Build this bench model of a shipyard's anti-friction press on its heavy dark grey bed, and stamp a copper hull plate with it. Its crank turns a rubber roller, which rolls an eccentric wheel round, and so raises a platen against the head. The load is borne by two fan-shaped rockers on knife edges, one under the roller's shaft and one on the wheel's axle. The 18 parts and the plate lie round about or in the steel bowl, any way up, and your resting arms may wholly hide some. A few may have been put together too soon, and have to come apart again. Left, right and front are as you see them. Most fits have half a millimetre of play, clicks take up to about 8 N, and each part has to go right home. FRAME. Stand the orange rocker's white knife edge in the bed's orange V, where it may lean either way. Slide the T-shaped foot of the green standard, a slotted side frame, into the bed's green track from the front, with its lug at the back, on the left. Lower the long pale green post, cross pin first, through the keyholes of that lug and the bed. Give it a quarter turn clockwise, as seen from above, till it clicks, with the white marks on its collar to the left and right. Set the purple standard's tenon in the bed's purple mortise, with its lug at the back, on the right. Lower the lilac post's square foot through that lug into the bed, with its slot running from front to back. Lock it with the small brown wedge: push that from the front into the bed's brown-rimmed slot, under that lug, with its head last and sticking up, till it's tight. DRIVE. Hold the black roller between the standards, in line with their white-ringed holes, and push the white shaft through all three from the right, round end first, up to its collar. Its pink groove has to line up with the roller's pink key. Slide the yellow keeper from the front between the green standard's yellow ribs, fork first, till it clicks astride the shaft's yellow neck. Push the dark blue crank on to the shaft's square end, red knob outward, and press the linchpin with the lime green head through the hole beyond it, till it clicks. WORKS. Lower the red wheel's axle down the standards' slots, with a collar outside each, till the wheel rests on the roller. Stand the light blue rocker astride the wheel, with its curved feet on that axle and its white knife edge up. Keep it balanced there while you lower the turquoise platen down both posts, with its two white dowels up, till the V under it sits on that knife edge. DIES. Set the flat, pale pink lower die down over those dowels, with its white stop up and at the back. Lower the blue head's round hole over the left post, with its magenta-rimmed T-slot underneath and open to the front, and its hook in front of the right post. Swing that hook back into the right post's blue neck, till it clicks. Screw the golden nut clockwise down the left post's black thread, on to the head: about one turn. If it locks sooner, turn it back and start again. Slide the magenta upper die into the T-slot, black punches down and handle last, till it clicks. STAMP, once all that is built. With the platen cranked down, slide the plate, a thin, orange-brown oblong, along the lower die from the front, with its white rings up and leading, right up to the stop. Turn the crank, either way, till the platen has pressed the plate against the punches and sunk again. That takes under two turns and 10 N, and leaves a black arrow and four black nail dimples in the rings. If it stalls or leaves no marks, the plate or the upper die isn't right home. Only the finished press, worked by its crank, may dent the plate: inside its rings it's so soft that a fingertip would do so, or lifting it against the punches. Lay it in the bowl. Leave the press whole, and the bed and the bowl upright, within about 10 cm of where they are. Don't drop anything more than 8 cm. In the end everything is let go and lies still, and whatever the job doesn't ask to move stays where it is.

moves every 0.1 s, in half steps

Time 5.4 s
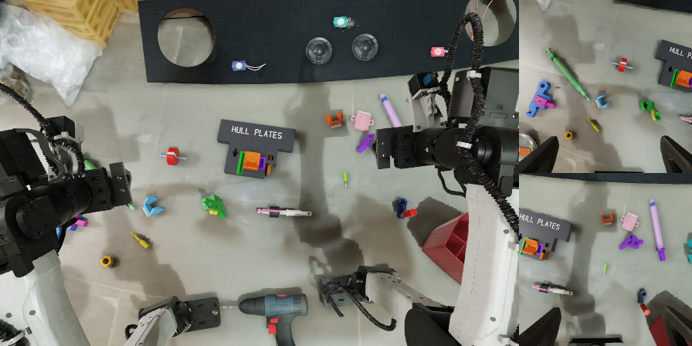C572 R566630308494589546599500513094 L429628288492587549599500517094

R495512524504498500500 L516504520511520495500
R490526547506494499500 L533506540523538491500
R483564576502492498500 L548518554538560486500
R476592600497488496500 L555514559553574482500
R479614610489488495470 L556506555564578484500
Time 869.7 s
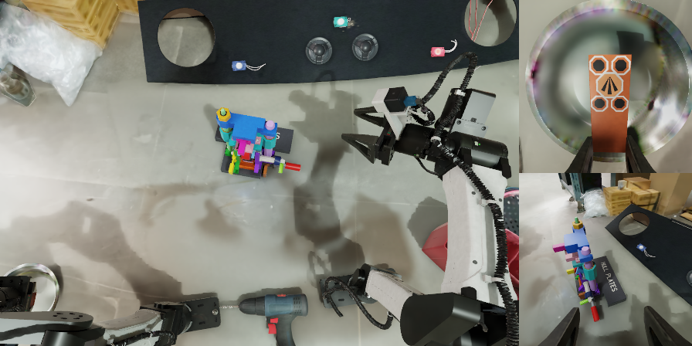C572 R545634320418535546549501587059 L363692232481598497497503600030

hold
hold
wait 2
L490514503504498502490
L478528501505498507490
L478542501503498506490
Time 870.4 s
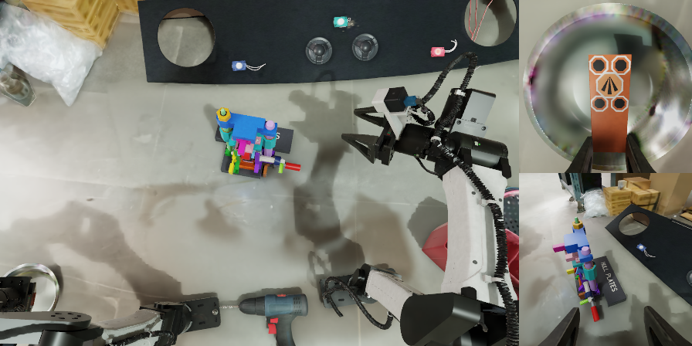C572 R545634320418535546549501587059 L362694231480598497497502600030

L482550502
L489550505
L491548505502500502490
L495536505
L495526505502500500490
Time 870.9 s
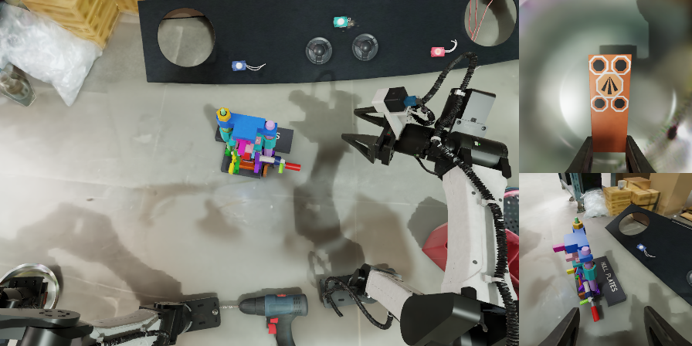C572 R545634320418535546549501587059 L362704231481598497496502600030

L496514503
L496510503
L500512504
L502514504
L502510504
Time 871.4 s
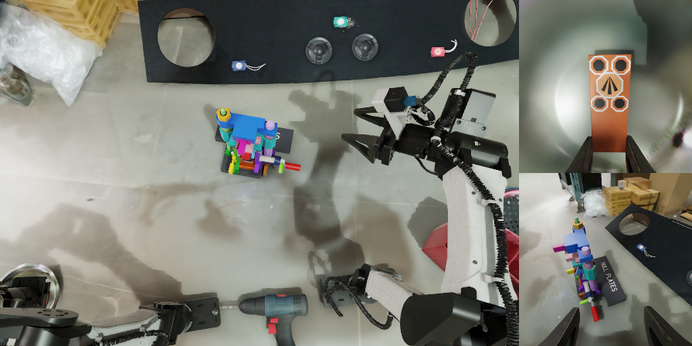C572 R545634320418535546549501587059 L362706231481598497496502600030

L500506504
L498504504
L498502504
L500504504
L500502504
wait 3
L500502502500500498514
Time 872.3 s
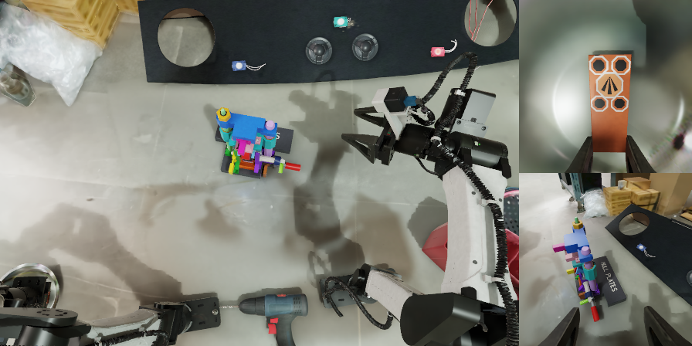C572 R545634320418535546549501587059 L362706231480598497496502600030

L500502502500500498514
L500502502500500498513
hold
hold
hold
